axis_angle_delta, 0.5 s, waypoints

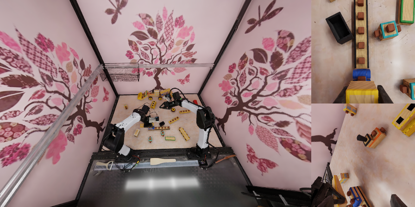R 403 -12 155, 6 86 -51, 40 -49 -78, 68. L 238 96 100, -1 -49 -87, -100 1 1, 31. Camera -140 80 871, 64 -3 -77, -4 -100 0

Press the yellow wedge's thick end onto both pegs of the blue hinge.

right position: 0.1 0.0 0.6; rotation: 0.48 -0.87 0.15 1.1; gripper: 6.7
left position: 0.1 -0.7 -1.3; rotation: 0.03 0.50 0.87 1.0; gripper: 0.0
